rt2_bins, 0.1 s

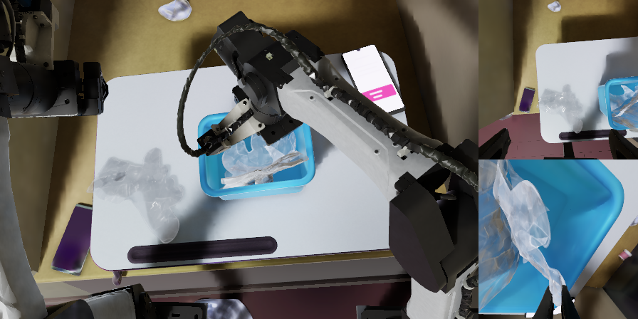R 319 25 144, 21 14 -97, 80 54 25, 10. L 284 277 313, 48 0 -88, 1 -100 1, 93. Camera -37 -19 862, 37 10 -92, 3 -99 -10

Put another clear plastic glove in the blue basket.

0 128 128 126 127 129 128 255 128 128 128 128 128 128 0
